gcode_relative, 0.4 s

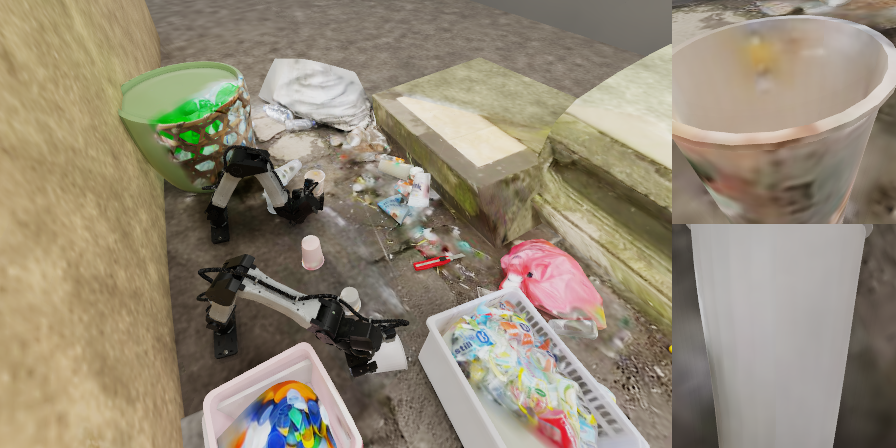R 410 -463 110, 44 -11 -89, -4 -99 10, 94. L 411 275 47, 49 85 -19, 86 -51 -6, 94. Camera 251 -718 1034, 17 62 -77, 96 -27 0

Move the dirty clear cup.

T1 G91 G1 X-4.3 Y0.8 Z-27.8 A1.9 B3.1 C-0.2 S93.7
T2 G91 G1 X8.5 Y24.4 Z-4.0 A-0.4 B-0.8 C3.8 S94.0
